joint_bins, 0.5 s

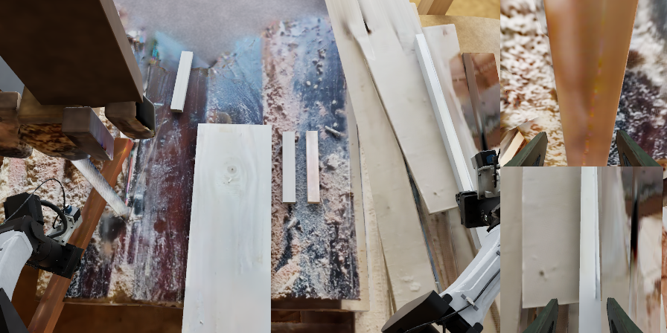R joints -46 125 117 -56 -24 -50, 413 -559 163, 57 -1 -82, 13 -99 11, 48. L joints 20 103 60 -48 0 35, 279 335 18, -1 0 -100, -26 -96 0, 66. Camera 91 -101 1076, 38 1 -92, 3 -100 0

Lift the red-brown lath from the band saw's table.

129 133 128 124 128 127 135 128 129 129 131 128 127 182
